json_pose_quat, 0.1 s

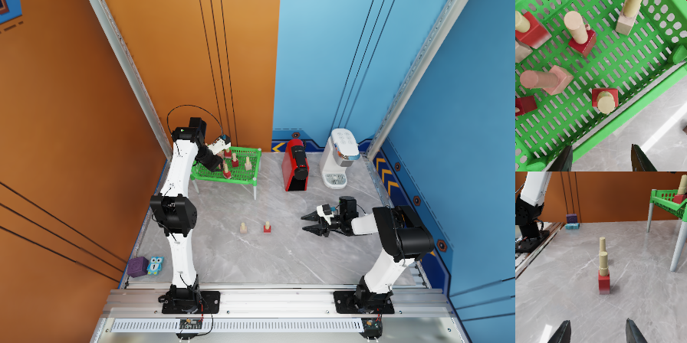R 264 -121 97, 1 100 -8, 100 -1 -3, 43. L 464 240 224, 29 -29 -91, -72 -69 -1, 45. Camera -124 66 892, 64 0 -77, 0 -100 -1
{"right": {"position": [0.264, -0.121, 0.097], "rotation": [0.484, -0.529, -0.511, -0.474], "gripper": 0.043}, "left": {"position": [0.464, 0.240, 0.224], "rotation": [0.077, 0.900, -0.383, 0.191], "gripper": 0.045}}

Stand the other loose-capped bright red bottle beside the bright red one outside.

{"right": {"position": [0.265, -0.121, 0.097], "rotation": [0.483, -0.529, -0.512, -0.474], "gripper": 0.042}, "left": {"position": [0.466, 0.233, 0.222], "rotation": [0.091, 0.896, -0.388, 0.195]}}
